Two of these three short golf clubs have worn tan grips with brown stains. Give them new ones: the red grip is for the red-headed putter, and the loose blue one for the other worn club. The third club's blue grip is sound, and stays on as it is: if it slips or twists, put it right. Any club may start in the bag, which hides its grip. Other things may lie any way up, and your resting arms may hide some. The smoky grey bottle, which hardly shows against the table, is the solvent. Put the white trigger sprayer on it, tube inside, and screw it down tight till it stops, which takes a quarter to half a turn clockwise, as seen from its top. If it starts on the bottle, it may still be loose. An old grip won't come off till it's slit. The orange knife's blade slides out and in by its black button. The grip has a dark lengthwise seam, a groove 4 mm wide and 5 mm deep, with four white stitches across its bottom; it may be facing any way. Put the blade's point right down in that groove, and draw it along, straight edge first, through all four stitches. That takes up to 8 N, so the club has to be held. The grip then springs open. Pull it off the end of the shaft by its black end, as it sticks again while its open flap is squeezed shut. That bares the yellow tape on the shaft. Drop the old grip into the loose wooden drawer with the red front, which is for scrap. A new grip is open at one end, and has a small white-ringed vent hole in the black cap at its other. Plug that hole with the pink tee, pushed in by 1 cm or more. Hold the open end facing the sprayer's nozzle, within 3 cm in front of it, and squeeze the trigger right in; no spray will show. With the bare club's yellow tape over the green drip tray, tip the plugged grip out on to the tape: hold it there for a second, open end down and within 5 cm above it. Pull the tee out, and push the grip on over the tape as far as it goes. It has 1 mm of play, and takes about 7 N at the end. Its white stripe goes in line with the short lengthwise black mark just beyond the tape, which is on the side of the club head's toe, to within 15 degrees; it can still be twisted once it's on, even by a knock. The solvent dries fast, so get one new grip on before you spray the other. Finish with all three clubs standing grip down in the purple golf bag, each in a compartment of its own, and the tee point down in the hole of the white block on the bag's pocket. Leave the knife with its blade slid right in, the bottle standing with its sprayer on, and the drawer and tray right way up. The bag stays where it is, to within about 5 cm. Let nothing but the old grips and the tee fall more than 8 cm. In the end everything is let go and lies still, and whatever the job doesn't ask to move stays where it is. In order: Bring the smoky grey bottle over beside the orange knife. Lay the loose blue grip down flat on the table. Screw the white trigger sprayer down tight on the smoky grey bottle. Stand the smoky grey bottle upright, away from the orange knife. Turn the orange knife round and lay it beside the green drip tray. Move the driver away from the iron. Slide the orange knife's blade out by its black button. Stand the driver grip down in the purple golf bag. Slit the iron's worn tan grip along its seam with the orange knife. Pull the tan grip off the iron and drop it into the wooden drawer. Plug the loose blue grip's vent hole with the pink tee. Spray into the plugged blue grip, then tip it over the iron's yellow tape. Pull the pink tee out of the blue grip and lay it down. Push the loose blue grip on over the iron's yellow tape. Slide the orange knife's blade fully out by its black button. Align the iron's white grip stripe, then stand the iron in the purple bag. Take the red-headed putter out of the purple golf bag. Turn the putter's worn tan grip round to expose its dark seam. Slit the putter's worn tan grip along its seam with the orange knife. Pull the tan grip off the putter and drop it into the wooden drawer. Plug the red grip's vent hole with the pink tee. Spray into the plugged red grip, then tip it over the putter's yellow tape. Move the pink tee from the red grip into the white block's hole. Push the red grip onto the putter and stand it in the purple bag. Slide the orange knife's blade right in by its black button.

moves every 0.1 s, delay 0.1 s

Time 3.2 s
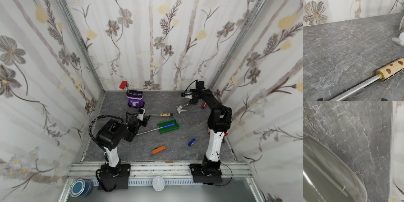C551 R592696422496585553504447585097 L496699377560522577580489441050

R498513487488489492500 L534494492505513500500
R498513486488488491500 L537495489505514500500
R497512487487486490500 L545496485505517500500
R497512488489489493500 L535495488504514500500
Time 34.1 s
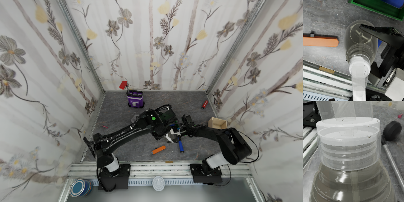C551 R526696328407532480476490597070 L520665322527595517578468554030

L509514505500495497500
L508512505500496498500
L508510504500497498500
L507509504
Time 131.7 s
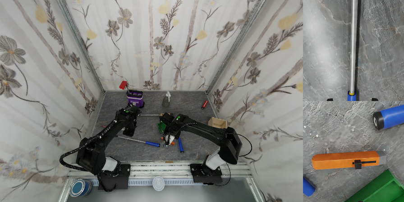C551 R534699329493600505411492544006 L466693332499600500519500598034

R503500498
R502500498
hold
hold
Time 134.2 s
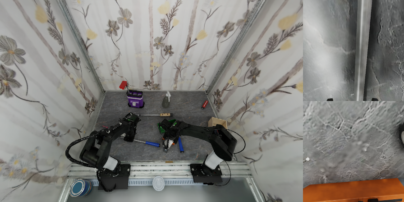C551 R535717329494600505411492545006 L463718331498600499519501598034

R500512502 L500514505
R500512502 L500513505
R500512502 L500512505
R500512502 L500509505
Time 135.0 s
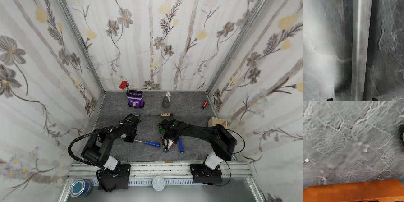C551 R535717329494600505411492545006 L463721332498600500519500598034

R501512501 L499504503
R501512501 L499504503
R501512501 L499504503
R501512501 L499504503
R501512501 L499504503
R501512501 L500504503
R501512501 L500503502
R501512501
R501512501
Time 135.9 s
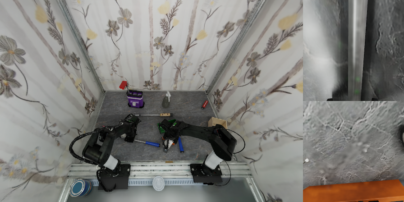C551 R535717329494600505411492545006 L463722332498600500520500598034

R501512501
R501512501499501498540
R501512501499501498540
R500512501499501499540
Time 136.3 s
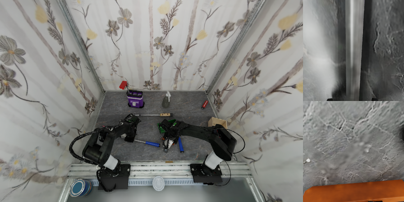C551 R535717329493600505411492545044 L463722332498600500520500598034

R501512500499501498536
R503513499498501497527
R505514497498501497511
R502512499
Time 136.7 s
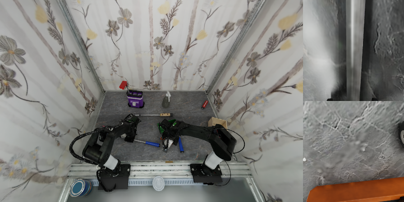C551 R535718329495600504411493545079 L463722332498600500520500598034

R500508501
R500508500
R500509500
R500508500
R500508500 L500499500500500500466
R500508500 L500499500500500500466
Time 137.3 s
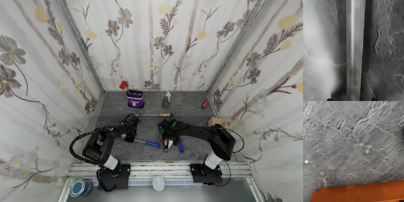C551 R535718329495600504411493545080 L463722332498600500520500598014

R500508500 L500500500500500500486
R500508500 L500499500500500500490
R500508500 L500499500500500500490
R500508500 L500499500500500500490
R500508500
R500508500
R500508500
R500508500
R500508500
R500508500
R500508500
R500508500
R500509500
R500508500
R500508500
R500508500
R500508500
R500508500
R500508500
R500490500499501499480 L501479503501501500490
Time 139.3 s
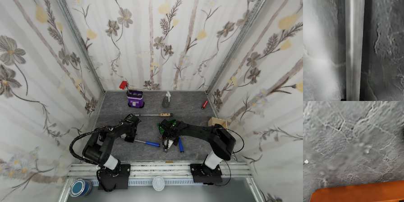C551 R535718329495600504411493545080 L463722332498600500520500598010

R500471500499501499480 L501459507502502500490
R499465501500501500488 L501451519507504501490
R498464502 L500452529512506502490
R501473499 L497469522510506503490
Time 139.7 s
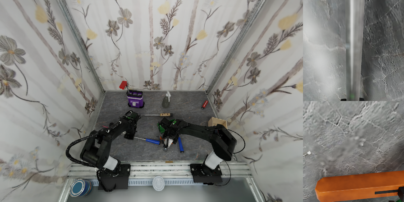C551 R534711330494600505411493545061 L464710338498600506522494597010

R503484498 L495474523510507505490
R502490498 L495471529512508506490
R500491500 L497470532514507504490
R499491501 L498466536516507505490
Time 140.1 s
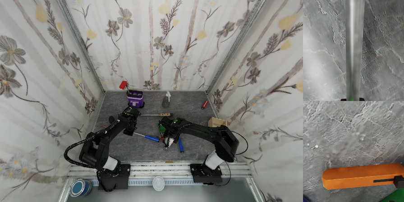C551 R535709329496600503411495545061 L462704344493599514529488595010

R498491502 L496465535516507506490
R497491503 L497465534516507505490
R497491503 L496461535517506505490
R497491503 L494459535517506506490
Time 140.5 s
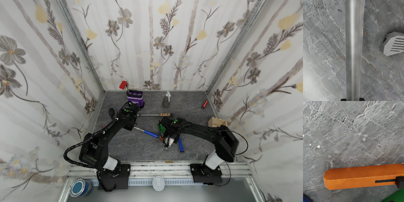C551 R536709328496600503411495545061 L461696352489596525536480591010

R497491503 L495459534517506506490
R497491503 L494455534518505507490
R498492502 L493453533518505508490
R499495501 L493453531518505507490
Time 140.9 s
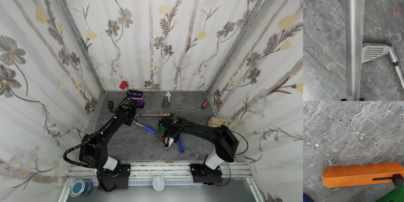C551 R535708329495600504411494545061 L459687360484592536542473587010

R500497500 L492450530518504508490
L491448529518504508490
L491447528519503508490
L489445527519502509490
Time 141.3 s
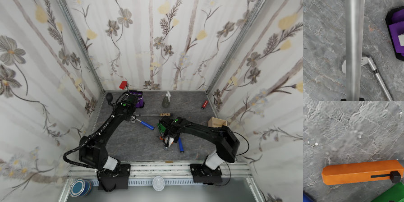C551 R535707329495600504411494545061 L456675366479585548548467581010

L488444525519502509490
L488441524519502509490
L487439522519501510490
L487438520519500510490
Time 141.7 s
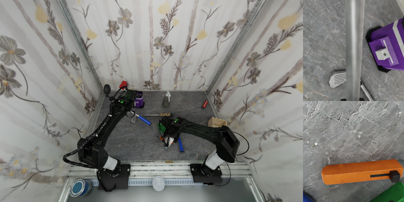C551 R535707329495600504411494546061 L453663372473577557553462576010

L487439518519500510490
L487439520519500511490
L489439521519501512490
L492444521518501510490
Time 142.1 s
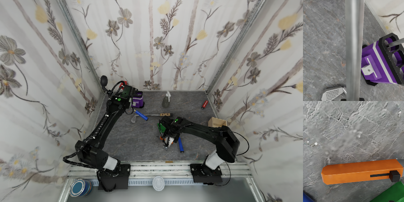C551 R535707329495600504411494546061 L449650375466567566559460571010

L496446527518502511490
L500447534518502512490
L503455533516502510490
L508457537516503511490
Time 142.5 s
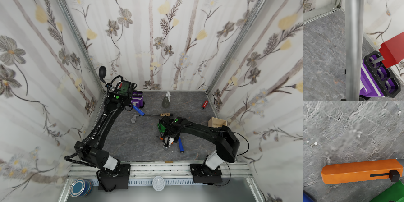C551 R535707329495600504411494546061 L448640381461557572565461565010

L512457539516504513490
L513459536516504511490
L516457538517504512490
L519454539517505513490
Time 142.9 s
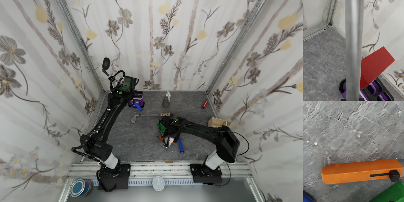C551 R535707329495600504411494546061 L449635390457549576572468561010

L518455536517504511490
L520455537518503512490
L521454537518503513490
L520456532517502510490
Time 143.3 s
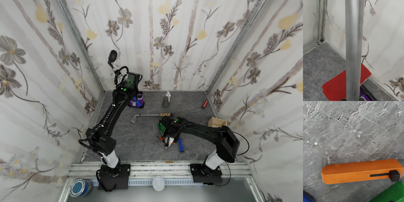C551 R535707329495600504411494546061 L454629400455538581580476555010

L522455533517502512490
L523454533517501514490
L519458527517500510490
L522459527517499511490
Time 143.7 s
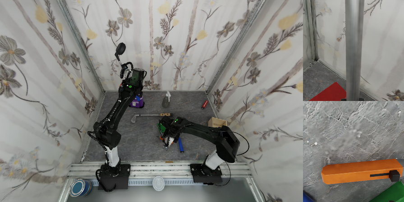C551 R535707329495600504411494546061 L459623410453526584584485552010

L524458527516498513490
L520459521516499509490
R500496500 L522463518515498510490
R500492500 L520466515514496510490
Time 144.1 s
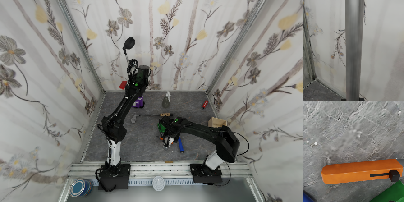C551 R535707329495600504411494546061 L464619417449515585585495552010

R500491500 L521465515515496509490
R501491500 L521473513514496508490
R502493499 L518478508512496506490
R502495498 L515478506512497504490
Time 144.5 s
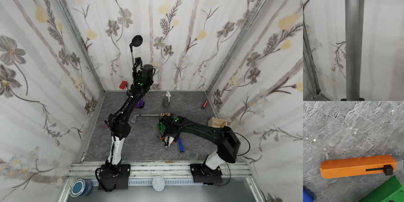C551 R534704329494600505411493546061 L469617423445504583583505555010

R502496498 L512476502512498501490
R502498498 L509479499512500499490
R502498499 L507482498512500497490
R501498500 L508487498511501496490
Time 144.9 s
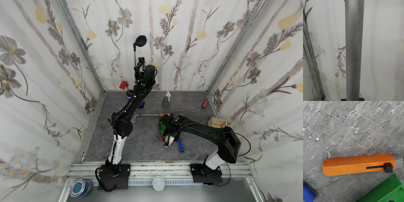C551 R535703329495600505411493546061 L470617424442500581581508558010

R501497500 L508491498510502496490
R500498500 L509491498510502496490
R501498499 L508486496510503495490
R501498499 L507478494511503495490
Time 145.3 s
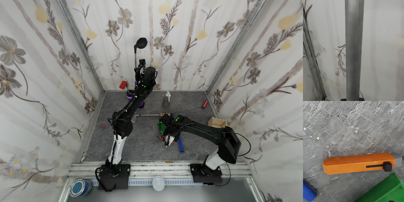C551 R535702329495600505411493546061 L471621425441500581580510559010

L506476494511503494490
L507476494511503495490
L507476494511503495490
L506477494511503495490
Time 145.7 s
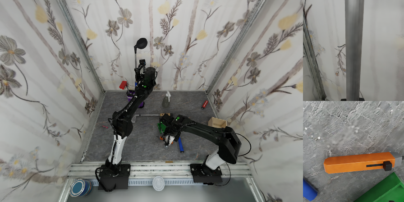C551 R535702329495600504411493546061 L471621425441499581581509559010

L507477494510503495490
L506478494510503495490
L506477494510503495490
L506477494510503495490
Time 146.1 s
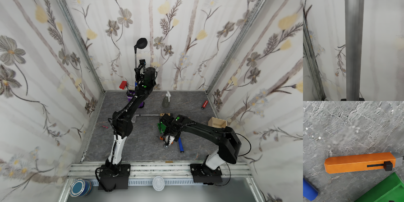C551 R535701329495600504411494546061 L471621425441499581581509559010

L506477494510503495490
L506477493510503495490
L506477494510503495490
L506478494510503495490
L504479494509502495490
L504479494509502495490
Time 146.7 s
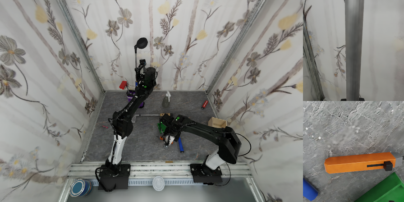C551 R535701329495600504411494546061 L471620425442499581581508558010

L504479494509502495490
L504479494509502495490
L503479494509502495490
L503479494509502495490
L503480494509502495490
L503479494509502495490
L503480495509502495490
L503479494509502495490
L500500500500500500490
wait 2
L502496500
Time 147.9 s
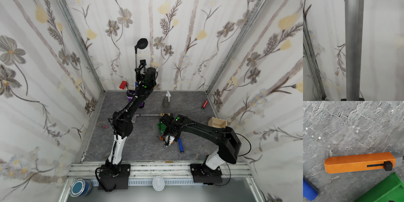C551 R535701329495600504411494546061 L471621425441500581580511558010

L502496500503501499490
L500498500501500499490
L500500500500500500490
hold
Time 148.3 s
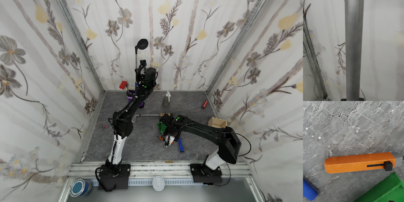C551 R535701329495600504411494546061 L471622425441501581580513558010

L501496500
L501495500503500498490
L501495500503500498490
L501494500504501498490
